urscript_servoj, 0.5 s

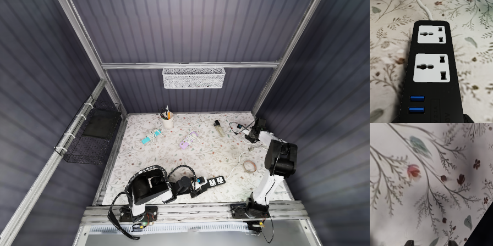R joints -16 114 75 -17 0 -69, 477 -440 60, 55 -16 -82, 64 -56 53, 29. L joints -65 109 21 61 9 3, 134 -64 24, 21 -88 -43, -97 -24 2, 49. Camera -86 49 912, 63 -1 -78, -2 -100 -1
servoj([-0.2821, 1.9904, 1.3173, -0.2947, 0.0081, -1.2092]) # right
rq_move(176) # right
servoj([-1.1426, 1.9012, 0.3735, 1.0732, 0.1626, 0.0605]) # left
rq_move(123) # left

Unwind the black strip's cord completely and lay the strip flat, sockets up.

servoj([-0.2808, 1.9907, 1.3131, -0.3009, 0.0026, -1.2111]) # right
rq_move(173) # right
servoj([-1.1433, 1.8943, 0.3752, 1.0488, 0.1601, 0.0568]) # left
rq_move(71) # left
